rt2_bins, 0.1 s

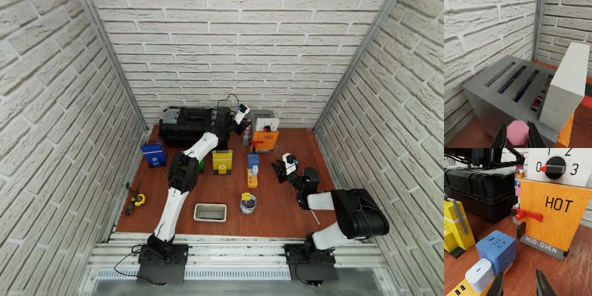R 372 -205 146, 84 53 -15, 54 -84 2, 29. L 576 -74 229, 51 -82 -24, -85 -53 0, 18. Camera -117 68 885, 62 0 -78, 0 -100 1

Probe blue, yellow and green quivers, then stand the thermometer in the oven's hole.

0 128 128 128 128 128 128 172 128 128 127 128 128 128 241
